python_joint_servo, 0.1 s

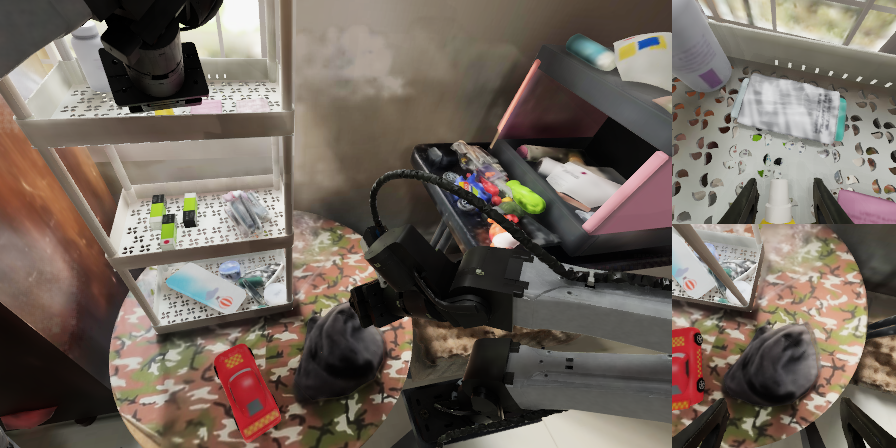R joints 47 50 25 -34 18 28, 185 -186 251, 54 14 -83, 24 -97 -1, 80. L joints -40 110 132 -83 -34 -47, 383 114 510, 67 18 -72, 27 -96 1, 40. Camera -89 -7 745, 66 -22 -72, -21 -97 10
right.servo_j([0.824, 0.881, 0.431, -0.597, 0.309, 0.496])
right.gripper.move(0.080)
left.servo_j([-0.696, 1.922, 2.298, -1.445, -0.601, -0.817])
left.gripper.move(0.040)

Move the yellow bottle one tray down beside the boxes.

left.servo_j([-0.690, 1.888, 2.257, -1.430, -0.585, -0.824])
left.gripper.move(0.041)
